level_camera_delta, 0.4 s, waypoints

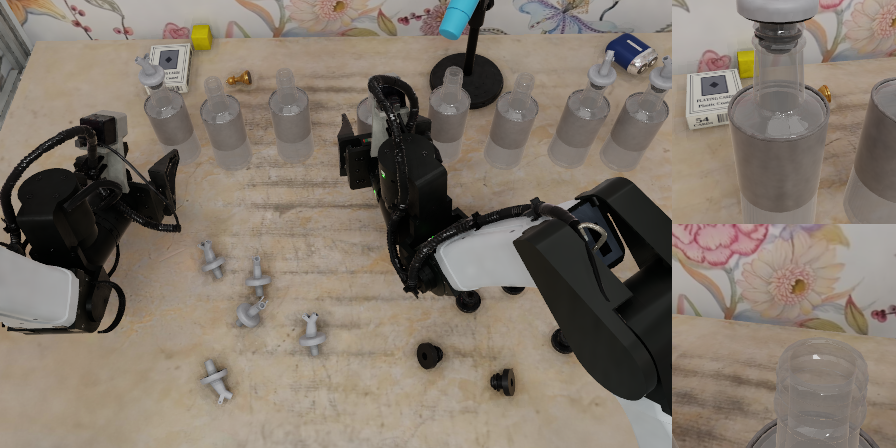R 22 606 533, -21 13 97, 98 2 21, 68. L -270 616 491, 23 20 95, 97 -1 -23, 68. Camera 705, -4 85 52, 100 4 0

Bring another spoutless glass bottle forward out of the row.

R503511504496499496501 L493488474503501501501
